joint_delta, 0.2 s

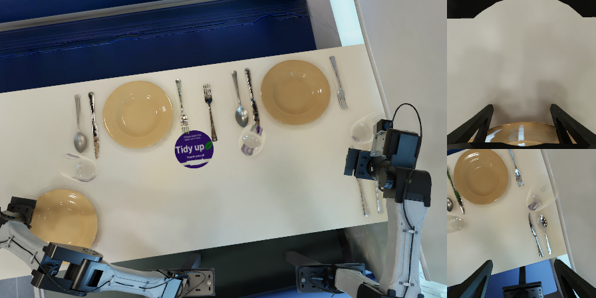R joints -10 87 90 -73 0 0, 324 -285 225, 32 -6 -95, -17 -99 0, 92. L joints 67 134 106 -45 -2 -12, 201 708 16, 8 29 -95, 98 -20 3, 92. Camera 188 97 1196, 18 -1 -98, -3 -100 0

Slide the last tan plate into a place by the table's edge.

L490440417479502460501
